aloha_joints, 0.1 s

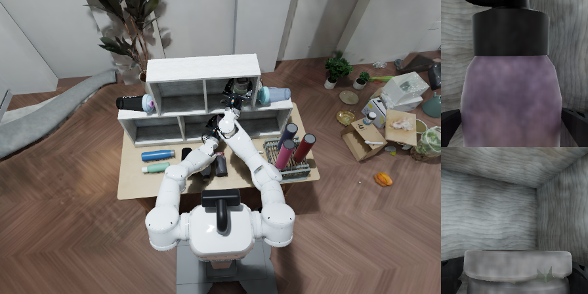R joints -36 -83 45 -63 21 -2 -55, 717 -129 451, 86 -32 39, -34 -94 -1, 78. L joints 30 -87 12 -33 -81 -36 12, 702 -37 155, 92 -40 4, -40 -92 0, 78. Camera -185 7 1361, 50 -2 -87, -3 -100 0
[0.524, -1.516, 0.217, -0.568, -1.419, -0.627, 0.211, 0.99, -0.626, -1.449, 0.792, -1.107, 0.369, -0.042, -0.967, 0.99]

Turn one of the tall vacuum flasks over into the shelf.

[0.512, -1.447, 0.238, -0.700, -1.392, -0.624, 0.286, 1.00, -0.663, -1.428, 0.786, -1.216, 0.370, 0.021, -1.002, 1.00]
